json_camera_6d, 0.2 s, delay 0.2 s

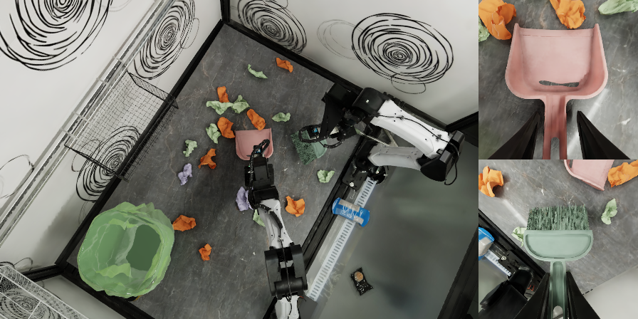R 308 -92 1103, -15 27 95, -34 -92 21, 22. L 66 31 1215, -4 -36 93, 100 -6 2, 54. Camera 1224, 0 -20 -98
{"right": {"position": [0.308, -0.092, 1.103], "rotation": [-0.930, 0.289, -0.229, -0.336, -0.918, 0.208], "gripper": 0.022}, "left": {"position": [0.066, 0.031, 1.215], "rotation": [-0.052, -0.931, -0.361, 0.998, -0.062, 0.019], "gripper": 0.054}}

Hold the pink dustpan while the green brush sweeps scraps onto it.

{"right": {"position": [0.307, -0.088, 1.103], "rotation": [-0.927, 0.290, -0.238, -0.344, -0.909, 0.233], "gripper": 0.000}, "left": {"position": [0.066, 0.031, 1.215], "rotation": [-0.052, -0.931, -0.361, 0.998, -0.062, 0.019], "gripper": 0.000}}
